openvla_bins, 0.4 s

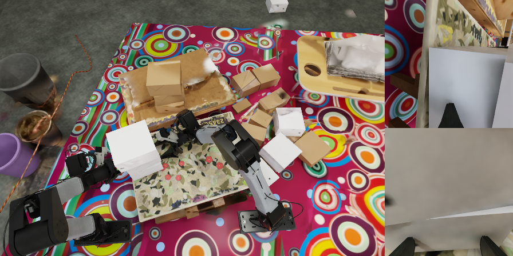R -143 98 955, -87 48 7, -38 -76 53, 67. L -281 155 924, 67 -21 71, 48 -60 -64, 0. Camera 933, -1 -45 -89

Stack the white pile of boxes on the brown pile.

127 119 108 128 127 128 188 128 119 111 129 127 129 0
